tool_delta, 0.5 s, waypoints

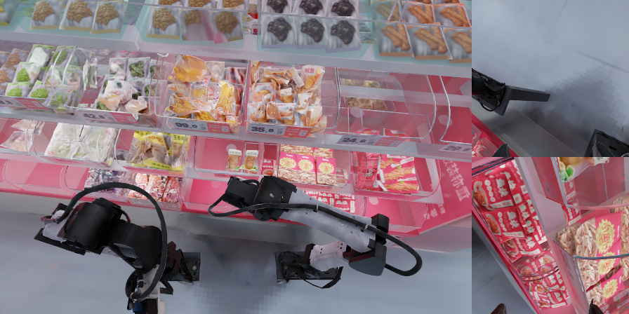R 110 683 302, 18 79 59, 38 -61 70, 51. L -120 614 42, 55 73 -41, -83 40 -38, 51. Camera 1025, 2 85 53, 100 -2 0

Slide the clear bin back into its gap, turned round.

done
